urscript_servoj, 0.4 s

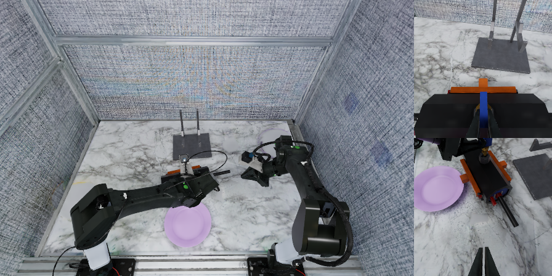R joints -5 87 68 -64 -49 -81, 287 -204 171, 14 74 -66, 98 -19 0, 5. L joints -60 105 73 -33 -56 -60, 321 29 142, 84 21 -50, 24 -97 0, 8. Camera -126 -51 887, 65 -1 -76, -1 -100 1
servoj([-0.0829, 1.5195, 1.1820, -1.1251, -0.8466, -1.4189]) # right
rq_move(243) # right
servoj([-1.0468, 1.8393, 1.2786, -0.5753, -0.9807, -1.0493]) # left
rq_move(234) # left

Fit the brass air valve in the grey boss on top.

rq_move(244) # right
servoj([-1.0474, 1.8567, 1.2397, -0.5165, -0.9758, -1.0483]) # left
rq_move(255) # left
